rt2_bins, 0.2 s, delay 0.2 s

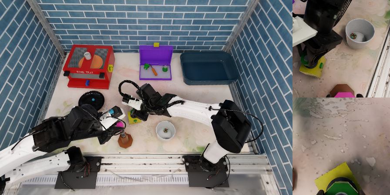R 235 44 99, 18 59 -78, 96 -29 0, 33. L 112 93 225, 34 -69 -64, -90 -44 0, 26. Camera -118 -8 833, 51 -1 -86, -1 -100 1

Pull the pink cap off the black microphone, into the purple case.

0 128 128 128 128 128 128 255 128 128 133 128 128 128 255
